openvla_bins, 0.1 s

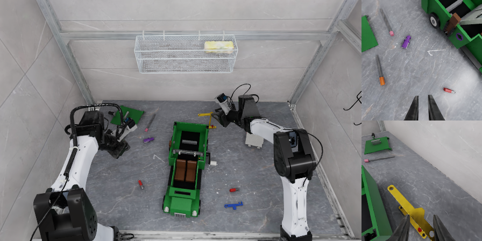R 168 -37 1032, -66 -17 73, 65 -62 44, 33. L -218 105 843, 36 24 90, 73 54 -43, 15. Camera 899, 0 -63 -78

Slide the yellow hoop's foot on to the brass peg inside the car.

128 128 128 128 127 127 87 128 128 128 128 128 128 41
